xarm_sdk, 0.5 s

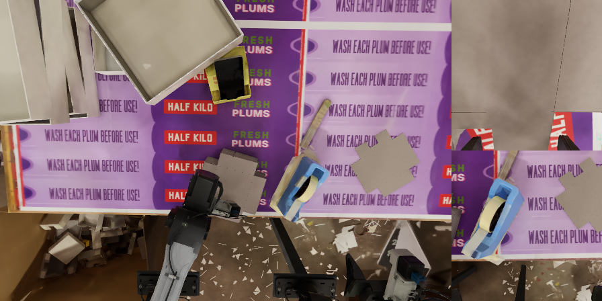R 273 -269 306, 48 1 -88, 1 -100 -1, 92. L 341 116 79, -2 1 -100, -97 23 3, 56. Camera 576 43 846, -14 0 -99, 2 -100 -1
right.set_servo_cartesian([272.9, -269.2, 306.2, -179.4, -28.4, 0.1])
right.set_gripper_position(850)
left.set_servo_cartesian([340.9, 116.4, 79.3, 178.5, 0.1, -103.5])
left.set_gripper_position(512)

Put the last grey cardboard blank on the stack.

right.set_servo_cartesian([273.0, -269.2, 306.5, -179.5, -28.5, 0.2])
left.set_servo_cartesian([341.4, 117.3, 115.5, 178.3, 0.2, -104.0])
left.set_gripper_position(513)
